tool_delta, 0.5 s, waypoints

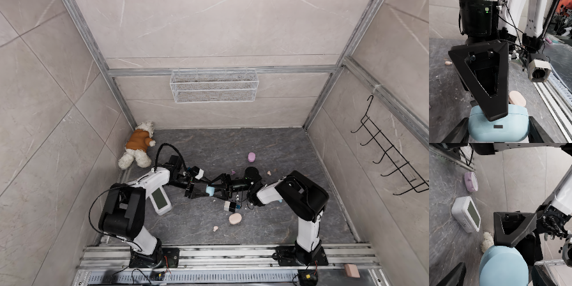R -23 724 330, -99 -1 -15, -2 -99 15, 69. L -41 717 331, 96 22 -19, -16 -13 -98, 59. Camera 875, -1 77 63, 100 1 0

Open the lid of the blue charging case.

R501520501512500503501 L500500502500480498486
